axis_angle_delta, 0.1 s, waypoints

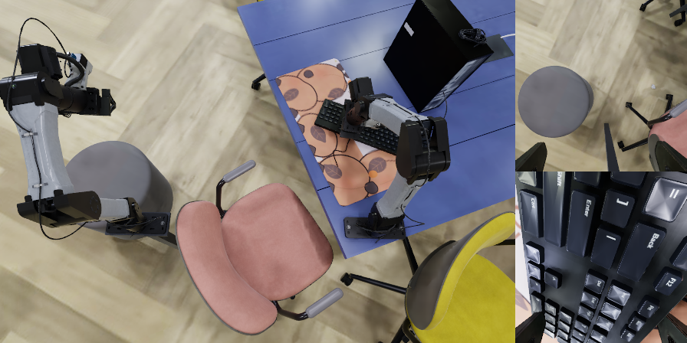R 388 -334 35, 31 0 -95, -94 13 -31, 92. L 271 445 303, 47 0 -88, -1 -100 0, 92. Camera -182 -13 978, 36 1 -93, 2 -100 0

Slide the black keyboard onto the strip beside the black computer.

right position: 4.2 -3.3 0.6; rotation: -0.43 -0.56 -0.71 6.6
left position: 0.0 0.0 0.0; rotation: 0.20 -0.96 -0.17 0.1
